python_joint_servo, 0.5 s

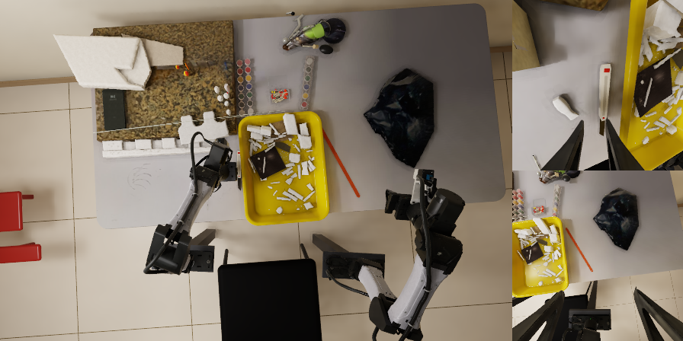R joints -14 76 99 -84 -7 -11, 272 -357 323, 50 0 -87, -1 -100 -1, 92. L joints -19 103 64 -38 14 -26, 330 156 45, 14 -30 -94, 7 -95 31, 27. Camera 254 61 1347, 6 0 -100, 5 -100 0
right.servo_j([-0.246, 1.331, 1.735, -1.472, -0.117, -0.193])
right.gripper.move(0.092)
left.servo_j([-0.326, 1.798, 1.113, -0.658, 0.250, -0.447])
left.gripper.move(0.027)

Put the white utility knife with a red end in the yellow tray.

left.servo_j([-0.385, 1.817, 1.118, -0.636, 0.186, -0.474])
left.gripper.move(0.026)
